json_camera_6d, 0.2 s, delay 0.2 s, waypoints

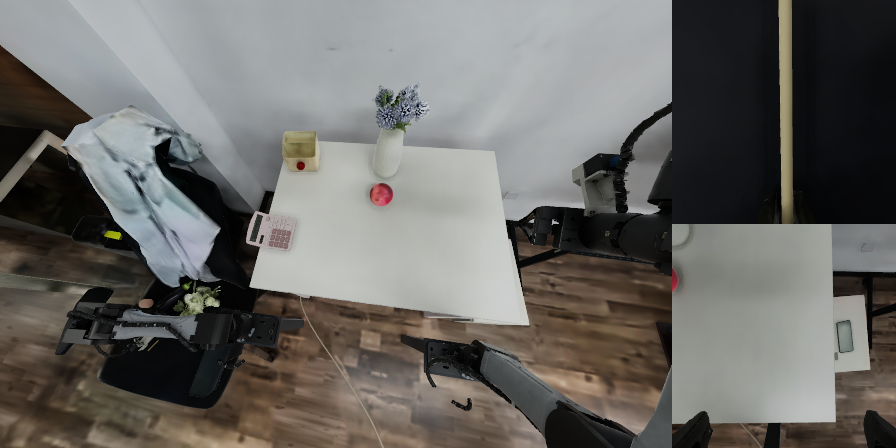R 398 5 424, 13 -8 99, 99 10 -12, 93. L -708 452 983, -13 58 80, -75 -59 31, 11. Camera 741, -7 -39 -92
{"right": {"position": [0.398, 0.005, 0.424], "rotation": [0.087, -0.992, -0.092, 0.988, 0.098, -0.119], "gripper": 0.093}, "left": {"position": [-0.708, 0.452, 0.983], "rotation": [-0.649, 0.563, -0.512, -0.750, -0.586, 0.307], "gripper": 0.011}}

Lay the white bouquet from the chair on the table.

{"right": {"position": [0.398, 0.005, 0.424], "rotation": [0.078, -0.992, -0.099, 0.989, 0.090, -0.121], "gripper": 0.093}, "left": {"position": [-0.706, 0.451, 0.985], "rotation": [-0.658, 0.566, -0.497, -0.743, -0.594, 0.308], "gripper": 0.000}}
